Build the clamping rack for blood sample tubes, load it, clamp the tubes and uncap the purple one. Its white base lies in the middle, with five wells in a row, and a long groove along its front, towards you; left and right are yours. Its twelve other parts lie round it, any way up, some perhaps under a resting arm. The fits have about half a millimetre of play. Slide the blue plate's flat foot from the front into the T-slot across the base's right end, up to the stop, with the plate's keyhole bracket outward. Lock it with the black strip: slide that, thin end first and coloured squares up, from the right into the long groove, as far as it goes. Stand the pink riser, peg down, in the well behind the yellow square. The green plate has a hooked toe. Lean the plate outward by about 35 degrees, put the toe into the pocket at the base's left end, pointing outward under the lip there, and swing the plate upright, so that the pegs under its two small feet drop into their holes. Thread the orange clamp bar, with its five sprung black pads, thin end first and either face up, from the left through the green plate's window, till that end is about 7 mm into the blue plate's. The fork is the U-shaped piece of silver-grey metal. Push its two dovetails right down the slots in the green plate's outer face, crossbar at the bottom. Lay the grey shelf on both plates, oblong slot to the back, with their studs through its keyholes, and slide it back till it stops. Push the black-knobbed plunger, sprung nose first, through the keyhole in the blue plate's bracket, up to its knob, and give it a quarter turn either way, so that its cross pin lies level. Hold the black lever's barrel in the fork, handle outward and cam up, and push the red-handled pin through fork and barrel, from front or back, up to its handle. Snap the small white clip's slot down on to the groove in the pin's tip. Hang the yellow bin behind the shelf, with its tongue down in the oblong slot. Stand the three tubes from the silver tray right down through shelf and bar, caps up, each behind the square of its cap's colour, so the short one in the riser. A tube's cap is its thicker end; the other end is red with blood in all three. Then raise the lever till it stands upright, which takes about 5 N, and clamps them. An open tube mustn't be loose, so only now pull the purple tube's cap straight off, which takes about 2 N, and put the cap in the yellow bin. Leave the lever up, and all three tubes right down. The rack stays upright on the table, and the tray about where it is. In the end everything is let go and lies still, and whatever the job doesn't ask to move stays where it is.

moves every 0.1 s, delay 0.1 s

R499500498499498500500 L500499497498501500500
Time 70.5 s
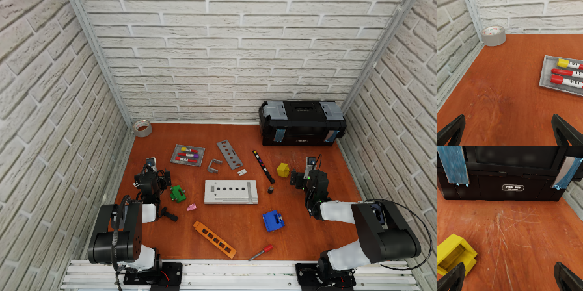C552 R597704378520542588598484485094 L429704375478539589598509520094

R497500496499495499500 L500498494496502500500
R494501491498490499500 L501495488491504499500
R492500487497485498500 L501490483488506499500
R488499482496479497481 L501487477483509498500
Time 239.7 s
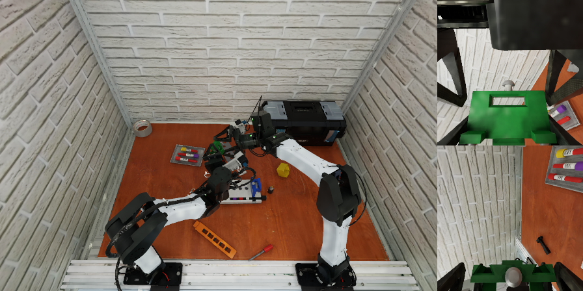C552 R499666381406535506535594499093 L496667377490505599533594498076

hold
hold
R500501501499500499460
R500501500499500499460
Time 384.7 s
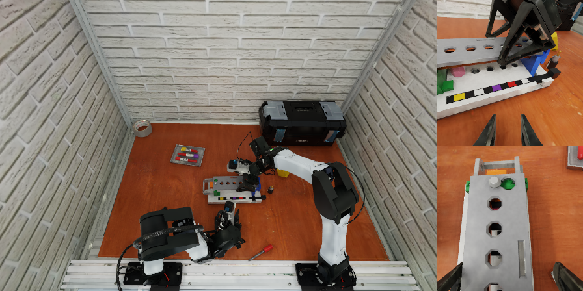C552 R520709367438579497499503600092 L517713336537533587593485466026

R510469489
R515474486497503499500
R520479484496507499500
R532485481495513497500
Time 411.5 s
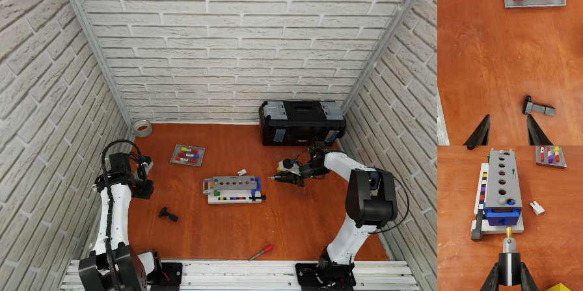C552 R563703366420560506502492600021 L431691346509590542598499481039

R495514492493498497490 L498514487494499501500
R494513494493498498490 L500513487494499501500
R494512495493499499490 L500513487493498500500
R495511496494500500490 L501513486493498500500
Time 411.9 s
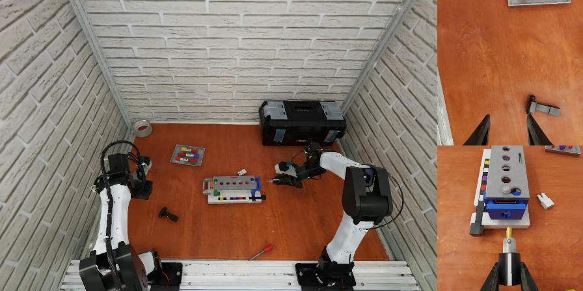C552 R562708365424565502498494600021 L430691346508591542598501481039

R495508495494500501490 L501513486493498500500
R494507495494501501490 L501512486494499499500
R492507494494501502490 L501512486494498499500
R492506493494501502490 L502512487494499499500
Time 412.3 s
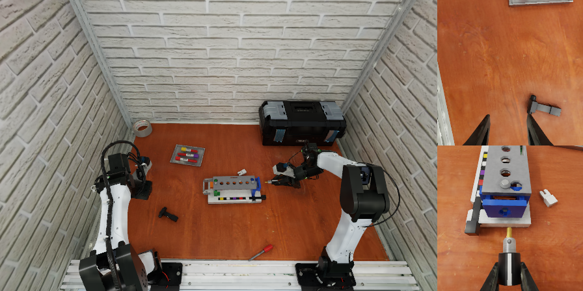C552 R561710366425567502497494600021 L429692346507591541598501481039

R494505492493501502490 L502512487494499499500
R496505490492501502490 L502512487494499499500
R497504490492501502490 L502512487494499499500
R497503490492501503490 L502512487494498499500
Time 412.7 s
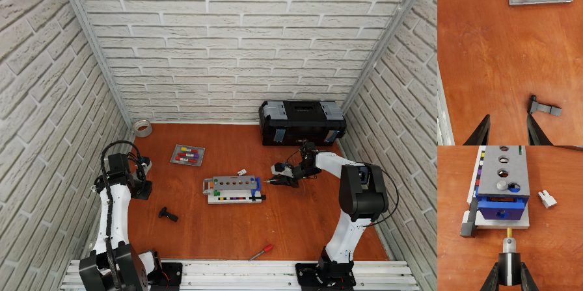C552 R560711367426567502496493600021 L429692346507591541598501481039

R497502490492501503490 L502512487494498499500
R497502490492501503490 L502510488494498499500
R497502490493501503490 L502508489495498499500
R497501490493501503490 L502508489495499499500
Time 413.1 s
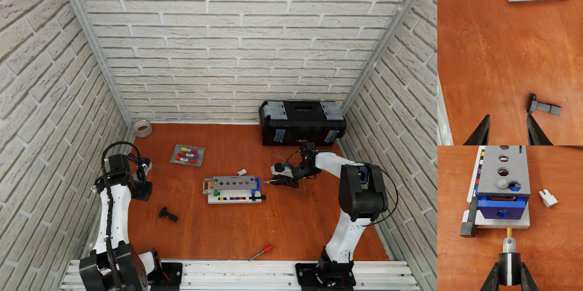C552 R560711367426567502496493600021 L430693346507591540598501481039

R497501490493501503490 L502508489495499499500
R497501490493501503490 L502508489495498499500
R497501490493501503490 L502508489495499499500
R497501490493501503490 L502508489495499499500
R497501490493501503490 L502508489495499499500
R497501491494501503490 L502509489495499499500
R497501492495501503490 L502508489495498499500
R498500495497501502490 L501507490495499499500
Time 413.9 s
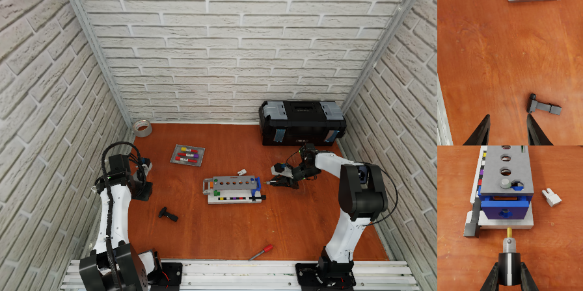C552 R560712365426567500497497600021 L430693345507591540598500481039

R498499497 L501506491496499500500
R498498498 L501506491496499500500
R498498498 L501506491496499500500
R498498498 L501506491496499499500
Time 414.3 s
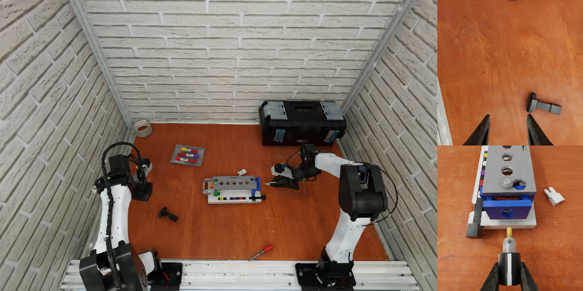C552 R560712365425567499498499600021 L430693345507592540598501481039

R498498499 L502505491496499499500
R498498499 L502504492497499499500
R498498499 L501503494497499500500
R498498499 L501503494
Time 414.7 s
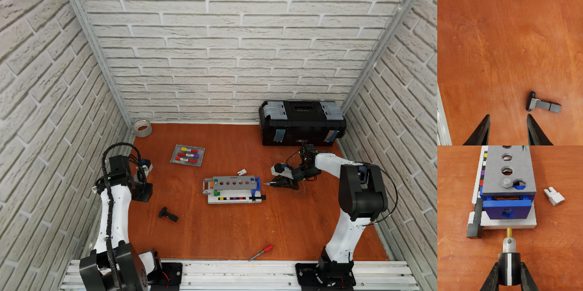C552 R560712365425567499498499600021 L430694344507592538598500481039

R498498499 L501503494
R498498499 L501503495
R499499499 L501503495
R499499499 L501503495
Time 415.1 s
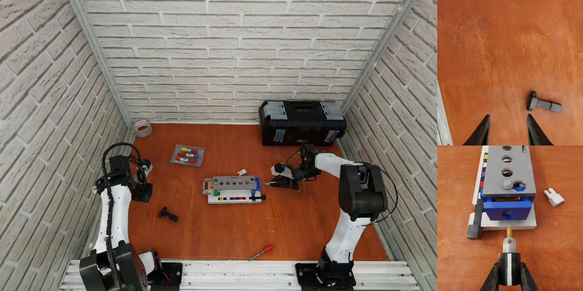C552 R560712365425566499498499600022 L429694344507592538598500481039

L501503495
L501503495
L501503495
L501502496
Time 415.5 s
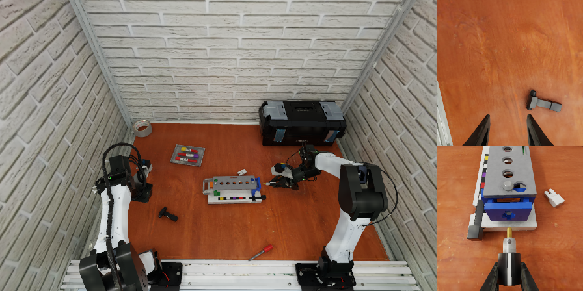C552 R560712365424566499498499600022 L429694344507592537598500481039

L501501497
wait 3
R496499500
R493500500
R491500500500500501490
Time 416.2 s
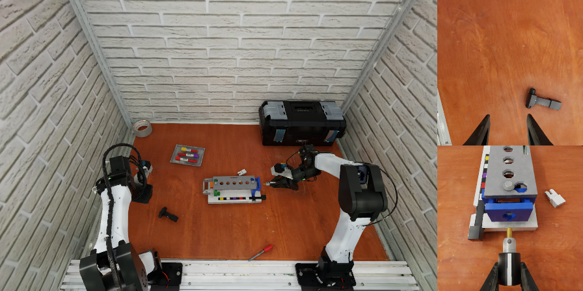C552 R559712364424566498498500600022 L430695343507593536598500481039

R491499502
R493498504
R493498504
R492497504
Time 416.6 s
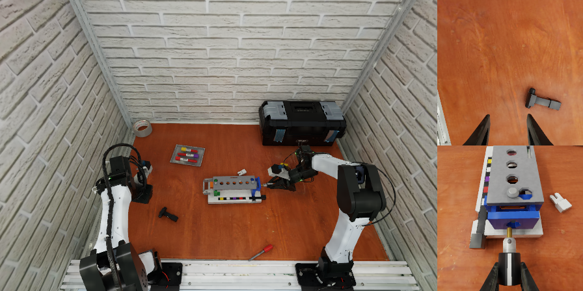C552 R556712363424565497497502600022 L430695343507593536598500482039

R493497504
R495497504
R497496503
R499496503
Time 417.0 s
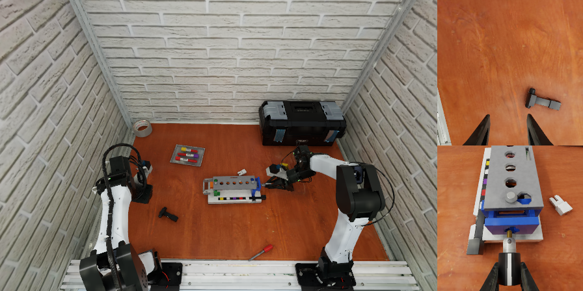C552 R555713363424565497498502600022 L430695343507593536598500482039

R499496502
R499496502
R499496502
R499496502
R499496502
R499496502
R499496502
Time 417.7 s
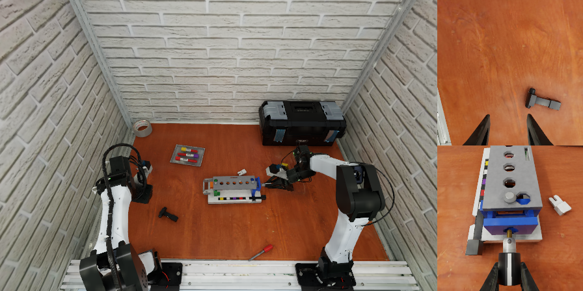C552 R554713364424565498498502600022 L430695343507593536598500482039

R499496502
R499497501
R501497502
R502498502
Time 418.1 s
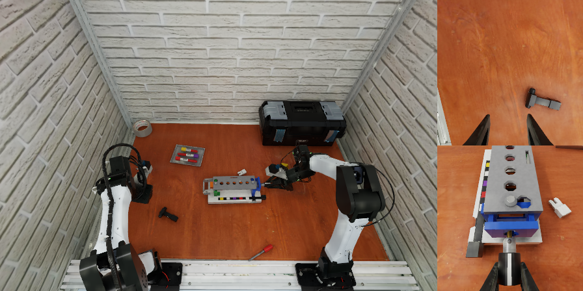C552 R554712364424565498498501600022 L430695343507593536598500482039

R502499502
R502500502
R502500502
R502500502
R502500502
R502500502
R502499502
R502500501
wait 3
R499499501
R497499501501500501490
R497499501
R498499501
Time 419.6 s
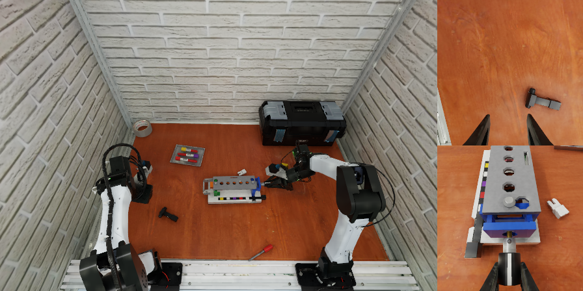C552 R554712364424565499498500600022 L430695343507593536598500482039

R498499500
R498499500
R498499500
R498499499
R498499499
R498499499
R498499499
R498499500
R498499500
R498499500
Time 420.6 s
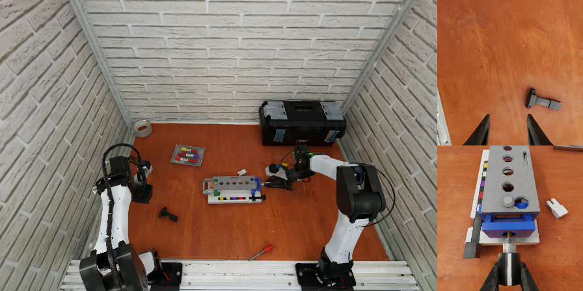C552 R554712364424564499498499600022 L430695343507593536598500482039

R498499500
R498499500
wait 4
R498499500
R496499500
R496499500
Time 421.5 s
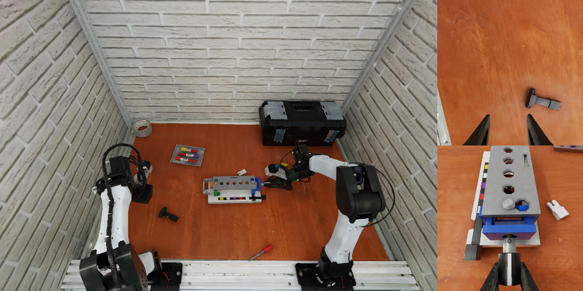C552 R553712364423564499498499600022 L430695343507593536598500482039

R497500500
hold
hold
hold
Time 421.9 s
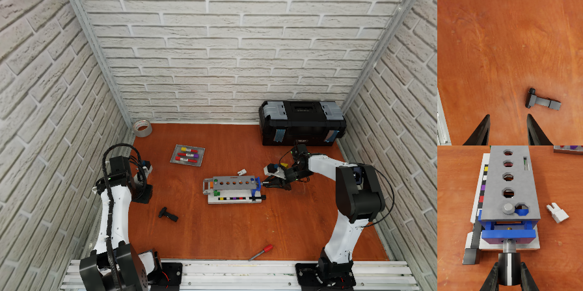C552 R552711364423564499498499600022 L430695343507593536598500482039

hold
hold
R499500499
R497500499500500501490
R495500499
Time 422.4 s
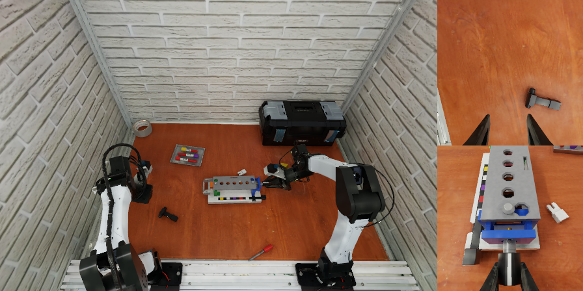C552 R552712364423564499498499600022 L430695343507593536598500482039

R494500499500499502490
R493499500
R493499499
R493500499499500502490
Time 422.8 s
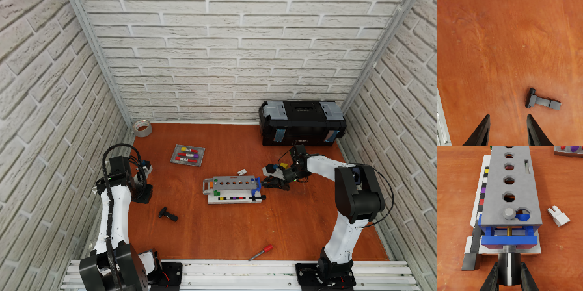C552 R550712364423563499497499600022 L430695343507593536598500482039

R494500499
R495499499
R496499499
R497499499
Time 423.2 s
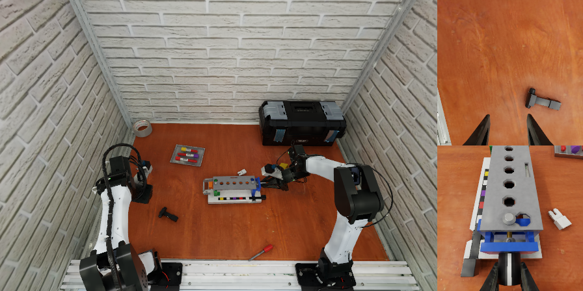C552 R549712364422563499498499600022 L430695343507593536598500482039

R497499499
R497499499
R497499499
R497499499
R497499499
R497499499
R498499499
R498499499
R498499499
R498499499
R498499499
R498500499
R498500499
R498499499
R498500499
R498500499
R498500499
R498499499
R498500499
R498500499
R498499500502499501490
R498499500505499500490
R499499501510500499490
